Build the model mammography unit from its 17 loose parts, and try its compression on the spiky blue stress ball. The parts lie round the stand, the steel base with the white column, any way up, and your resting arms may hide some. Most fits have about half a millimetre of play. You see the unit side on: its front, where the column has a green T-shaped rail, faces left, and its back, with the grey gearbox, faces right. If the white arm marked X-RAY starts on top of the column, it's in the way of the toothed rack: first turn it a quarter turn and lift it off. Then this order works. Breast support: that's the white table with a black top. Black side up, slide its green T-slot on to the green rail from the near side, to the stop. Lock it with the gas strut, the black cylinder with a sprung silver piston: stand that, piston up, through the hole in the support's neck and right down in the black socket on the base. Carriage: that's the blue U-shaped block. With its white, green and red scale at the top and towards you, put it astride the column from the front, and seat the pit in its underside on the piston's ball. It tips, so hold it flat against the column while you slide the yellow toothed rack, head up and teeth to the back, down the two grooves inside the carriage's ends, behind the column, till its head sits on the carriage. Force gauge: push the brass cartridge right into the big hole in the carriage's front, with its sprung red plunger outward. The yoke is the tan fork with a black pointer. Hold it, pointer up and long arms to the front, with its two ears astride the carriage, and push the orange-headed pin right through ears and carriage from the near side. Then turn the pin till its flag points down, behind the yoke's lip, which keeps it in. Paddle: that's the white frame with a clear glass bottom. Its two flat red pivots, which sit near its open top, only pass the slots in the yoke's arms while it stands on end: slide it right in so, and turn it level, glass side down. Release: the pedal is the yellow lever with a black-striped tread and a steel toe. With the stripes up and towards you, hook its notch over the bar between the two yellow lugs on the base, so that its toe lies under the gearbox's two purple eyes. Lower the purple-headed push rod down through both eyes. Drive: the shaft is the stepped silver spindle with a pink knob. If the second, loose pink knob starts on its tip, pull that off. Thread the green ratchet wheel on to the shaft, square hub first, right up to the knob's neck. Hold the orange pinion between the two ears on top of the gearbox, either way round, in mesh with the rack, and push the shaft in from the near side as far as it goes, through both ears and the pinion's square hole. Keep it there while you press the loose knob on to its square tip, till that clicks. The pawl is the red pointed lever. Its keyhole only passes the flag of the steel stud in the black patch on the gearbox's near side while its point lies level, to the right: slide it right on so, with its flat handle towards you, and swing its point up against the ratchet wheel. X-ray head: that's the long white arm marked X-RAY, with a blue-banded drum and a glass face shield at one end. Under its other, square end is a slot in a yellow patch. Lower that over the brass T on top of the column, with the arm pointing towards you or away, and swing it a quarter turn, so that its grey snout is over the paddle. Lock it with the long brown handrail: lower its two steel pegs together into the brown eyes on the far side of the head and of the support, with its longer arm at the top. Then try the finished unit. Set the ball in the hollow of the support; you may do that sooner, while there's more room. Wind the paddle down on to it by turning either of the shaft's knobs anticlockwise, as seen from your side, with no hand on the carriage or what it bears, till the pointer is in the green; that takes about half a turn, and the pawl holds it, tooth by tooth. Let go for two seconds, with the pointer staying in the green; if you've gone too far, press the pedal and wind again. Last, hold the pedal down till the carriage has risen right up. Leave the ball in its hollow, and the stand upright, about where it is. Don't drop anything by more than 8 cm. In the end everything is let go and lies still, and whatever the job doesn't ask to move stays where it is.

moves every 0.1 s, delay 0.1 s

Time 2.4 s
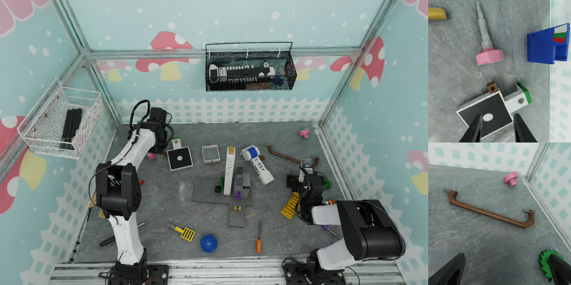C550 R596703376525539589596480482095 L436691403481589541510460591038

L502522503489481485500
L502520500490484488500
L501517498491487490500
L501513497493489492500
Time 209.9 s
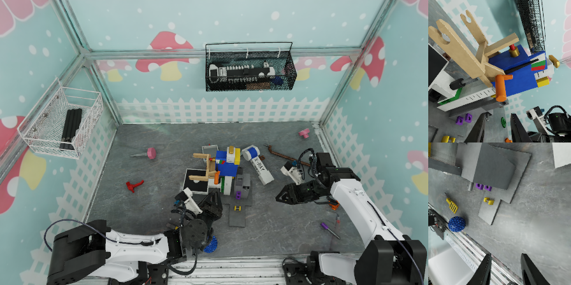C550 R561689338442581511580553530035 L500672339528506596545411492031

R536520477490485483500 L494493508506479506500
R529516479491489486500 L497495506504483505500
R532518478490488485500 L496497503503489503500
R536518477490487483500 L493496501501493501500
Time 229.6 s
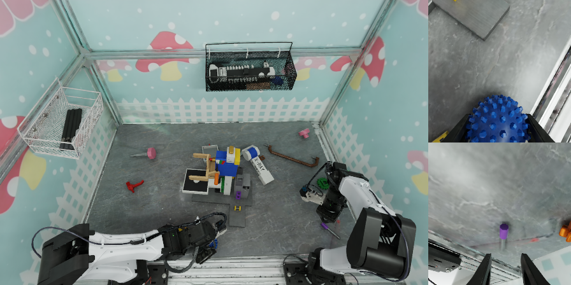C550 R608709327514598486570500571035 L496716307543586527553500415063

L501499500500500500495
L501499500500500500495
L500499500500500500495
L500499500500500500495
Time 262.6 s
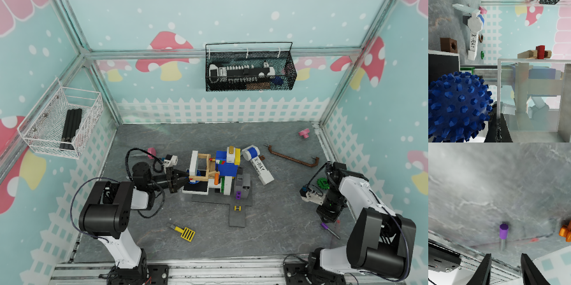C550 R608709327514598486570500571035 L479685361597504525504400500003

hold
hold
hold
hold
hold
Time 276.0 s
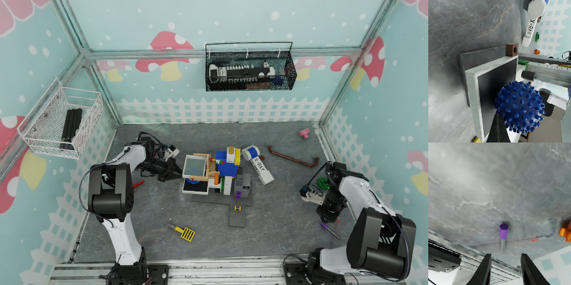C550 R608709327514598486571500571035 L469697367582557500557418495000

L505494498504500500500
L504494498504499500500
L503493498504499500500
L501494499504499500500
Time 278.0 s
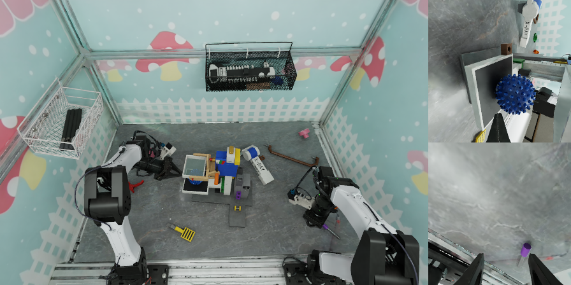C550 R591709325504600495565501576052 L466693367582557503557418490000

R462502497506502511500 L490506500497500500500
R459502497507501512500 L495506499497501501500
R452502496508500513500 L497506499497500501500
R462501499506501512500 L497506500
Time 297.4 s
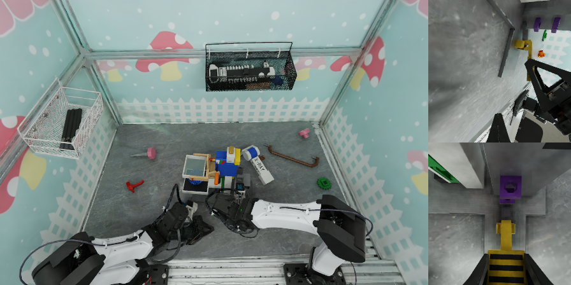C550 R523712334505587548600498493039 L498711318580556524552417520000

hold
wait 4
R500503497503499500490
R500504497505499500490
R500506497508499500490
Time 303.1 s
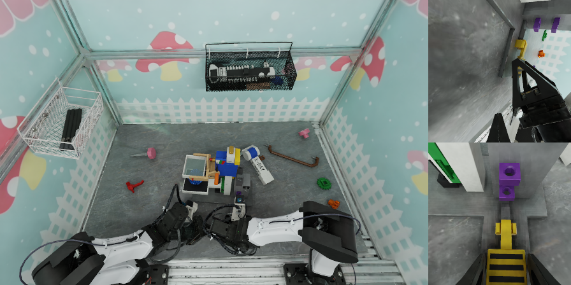C550 R523716332506571570600499492049 L498711318580556524552417520000

R527476478491493496500
R530488486491495494500
R539503490487492490487
R545514492484488487487
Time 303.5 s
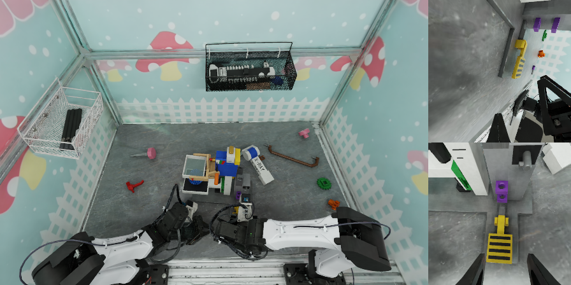C550 R526704328500572569600503496046 L498711318580556524552417520000

R544516493483488488493
R541510492483485490500
R538510491481483491500
R536513490482483490500
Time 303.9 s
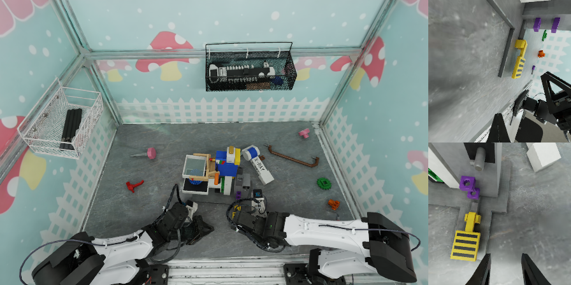C550 R540704329502580560600496503036 L498711318580556524552417520000

R537513489481482490500
R537513488480480490500
R535513488481482491500
R535512486480480492500
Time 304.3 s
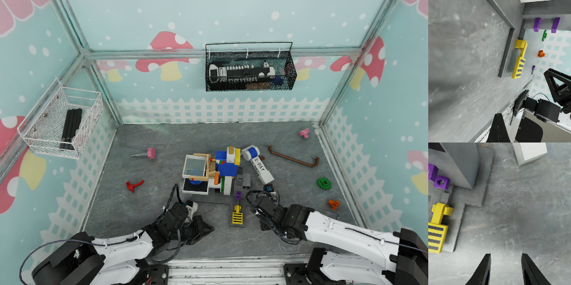C550 R553704330502587550599491513036 L498711318580556524552417520000

R536512485478478492500
R532513485479480493500
R531511485479478494500
R529509486479476496500
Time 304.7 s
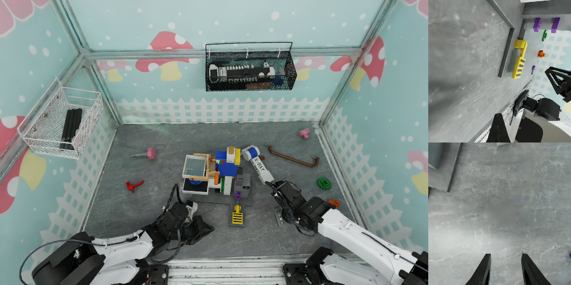C550 R567704330505593536596486523036 L498711318580556524552417520000

R525506489482479498500
R524502492483478499500
R525501493482476499500
R523501494483479500500
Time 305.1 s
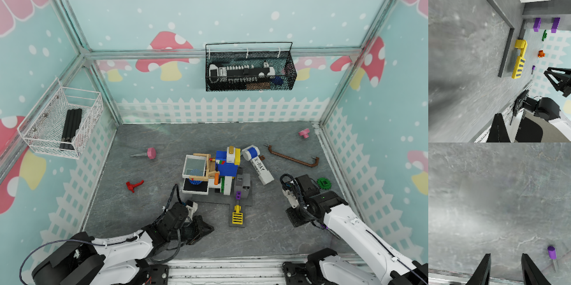C550 R579705328507597521592485537036 L498711318580556524552417520000

R524501494483478500500
R526501494482478500500
R525501495483481500500
R526501495483481501500
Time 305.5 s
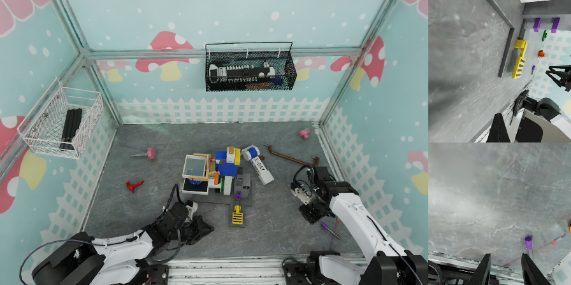C550 R591704328510599507586487549036 L498711318580556524552417520000

R525501494484481501500
R525501495485483501500
R516502495488485501500
R510508495490487502500
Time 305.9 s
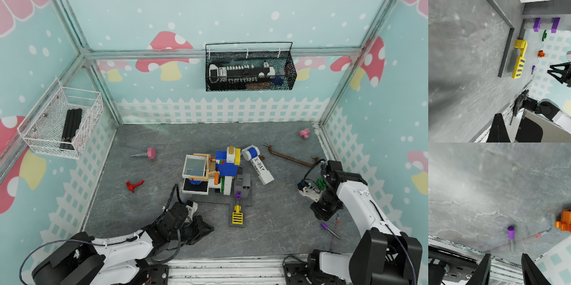C550 R601703328513599496579492560036 L498711318580556524552417520000

R507512494492490503500
R506514494492493503500
R504514496494494504500
R502515497495495504500
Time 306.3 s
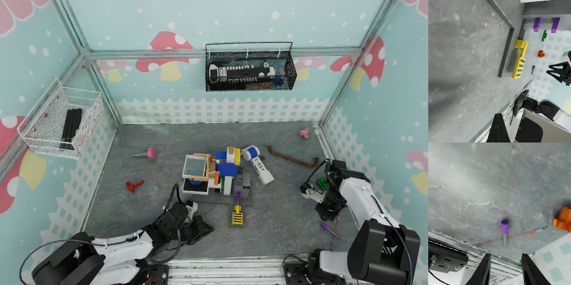C550 R606704328516598491574494566036 L498711318580556524552417520000

R501515497495495504500
R500516496495496504500
R500516495495496504500
R499515494495497504500
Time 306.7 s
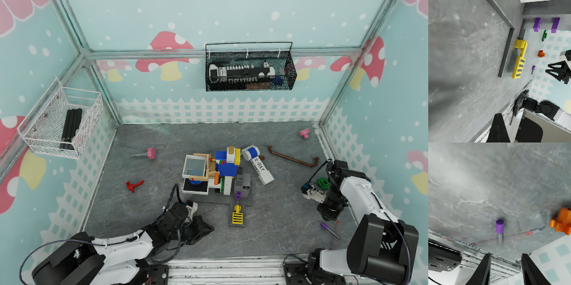C550 R608706328517598489573495569036 L498711318580556524552417520000

R497513494496497505500
R494512494496498505500
R493512493496498505500
R493511493496498505500
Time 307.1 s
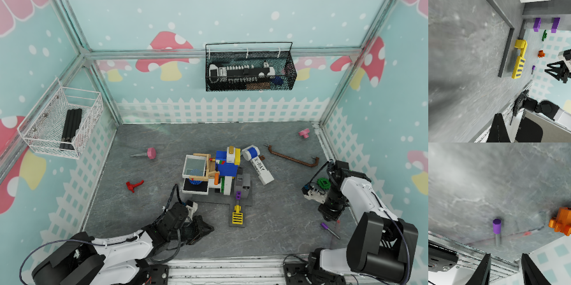C550 R609706328518598489572495569036 L498711318580556524552417520000

R492511493496498506500
R493509495497499505500
R495506498498499504500
R496503499
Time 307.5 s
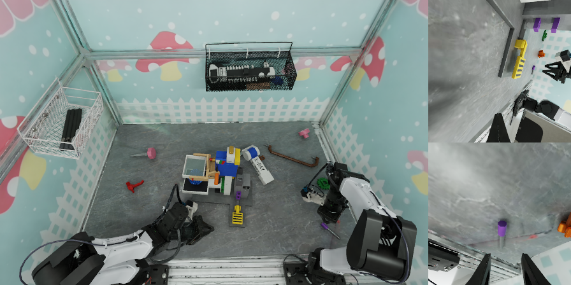C550 R609709327516598486571499571036 L498711318580556524552417520000

R497501500
hold
hold
hold
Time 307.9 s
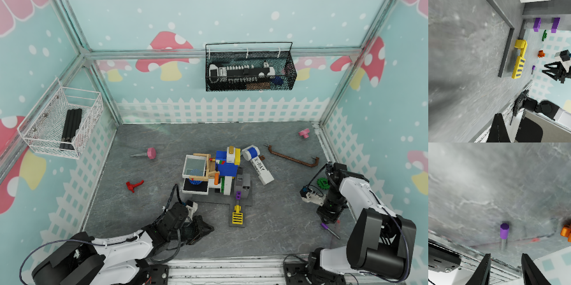C550 R608709327514598486570500571036 L498711318580556524552417520000

hold
R501510499499501499500
R501518498499502499500
R501523499499503498500
R502517502500503497500
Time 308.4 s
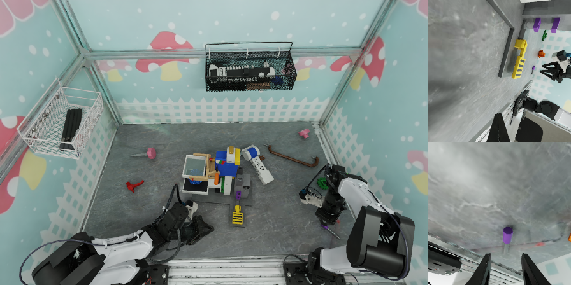C550 R607713325513598484571503571036 L498711318580556524552417520000

R505513505502502497500
R506511505503502497500
R505511502502501498500
R505510502
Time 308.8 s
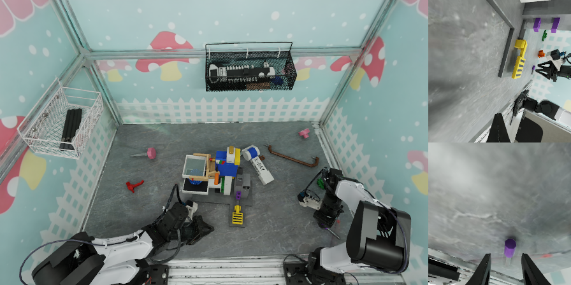C550 R607718325513598483572502570036 L498711318580556524552417520000

R505507502
R505507502
R505508501
R504508500
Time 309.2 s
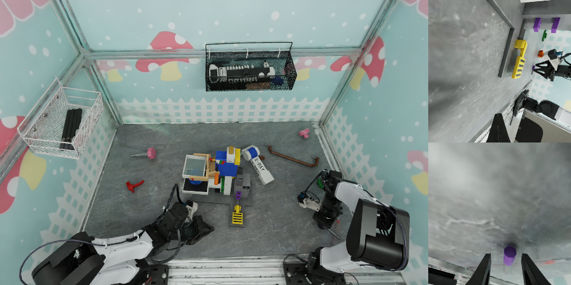C550 R608720325513598484572502569036 L498711318580556524552417520000

R504505501
R504502502
R504501502
R503500501
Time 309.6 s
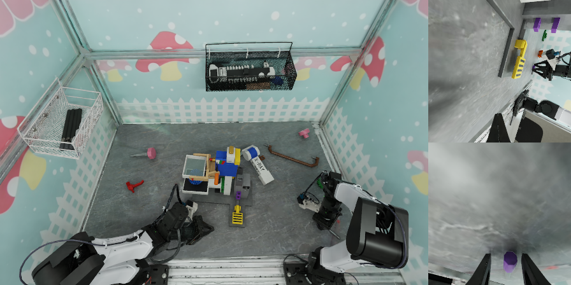C550 R608722325513598484572501569036 L498711318580556524552417520000

R503500501
R502500500
R502500500
hold
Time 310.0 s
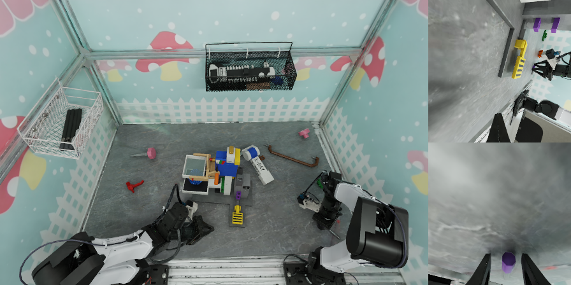C550 R608722325514598485572501569036 L498711318580556524552417520000

hold
R501500500500500499464
R500500500500500500464
R500500500500500500486
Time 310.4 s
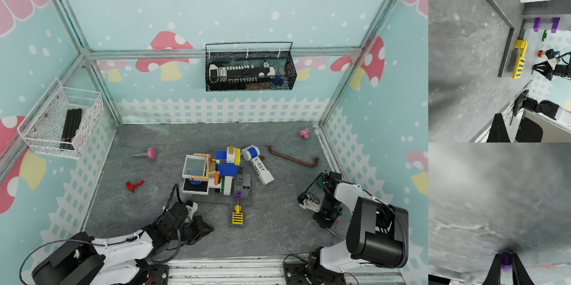C550 R609722325515598485572500569014 L498711318580556524552417520000

R500500500500500500488
R500500500500500500488
R500500500500500500488
R499492499
R499485499
R499478499
R500471501
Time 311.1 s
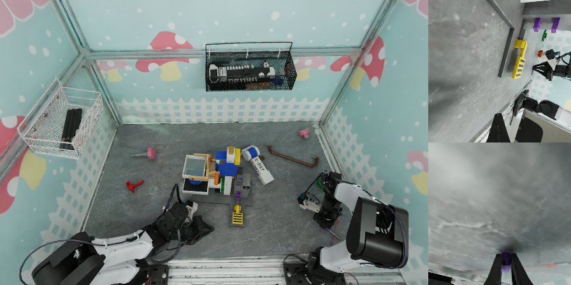C550 R609721324514598483572501569013 L498711318580556524552417520000

R500476503
R500484500
R499491498
R499493499
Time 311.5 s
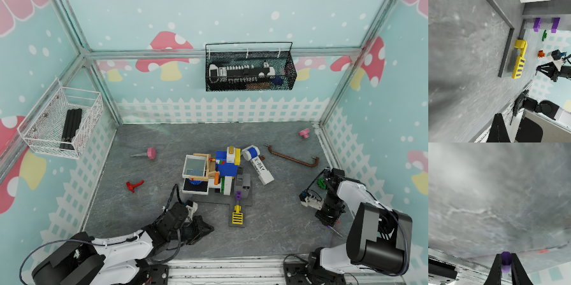C550 R609716325515598484572500569013 L498711318580556524552417520000

R500493501
R500493502
R500493503
R501495503
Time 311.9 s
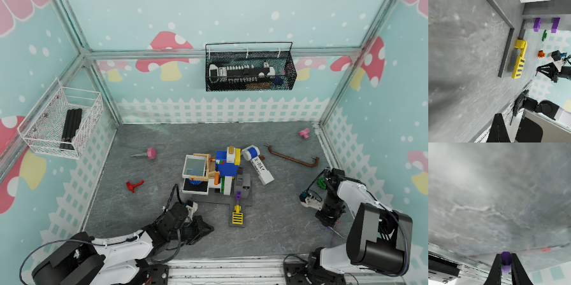C550 R609715324514598483572501569013 L498711318580556524552417520000

R500497501
hold
hold
hold
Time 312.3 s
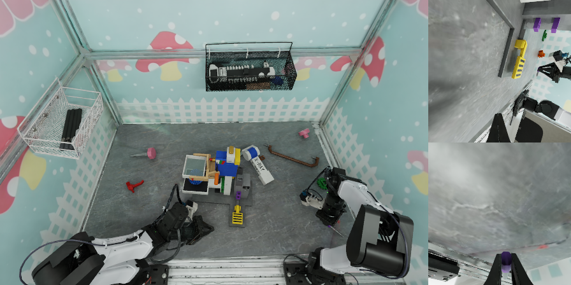C550 R609714325515598484572501569013 L498711318580556524552417520000

hold
R484485501506504503490
R468470501512508506490
R453461502518511509490
R444462501519514512490
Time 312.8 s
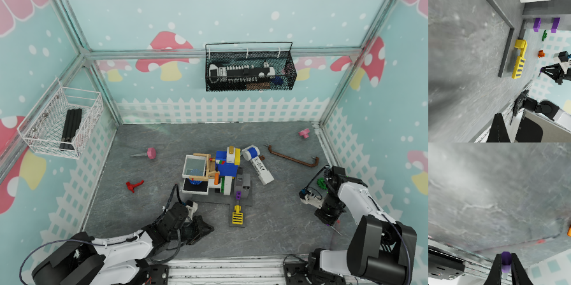C550 R604708326514599493573495568013 L498711318580556524552417520000

R445474500515514513490
R448482502512514513490
R457487505511514511490
R458487510513514510490
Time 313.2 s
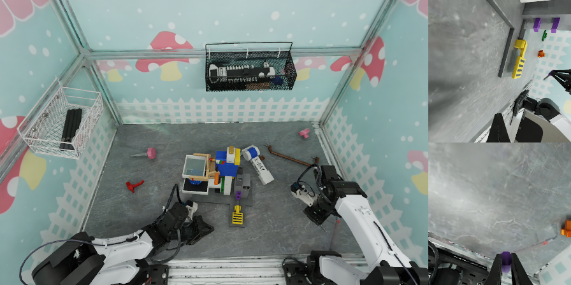C550 R589699326506599511578489561013 L498711318580556524552417520000

R458486515515514510490
R462487517515513509490
R463486522517514508490
R462484526520515508490
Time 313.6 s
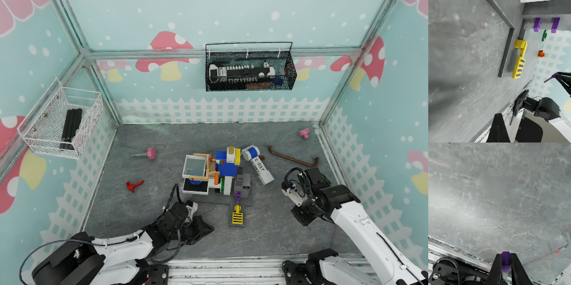C550 R576695327500598521583488555013 L498711318580556524552417520000

R467485526519513507490
R466483528522515508490
R464481530524516509490
R470484526521513508490
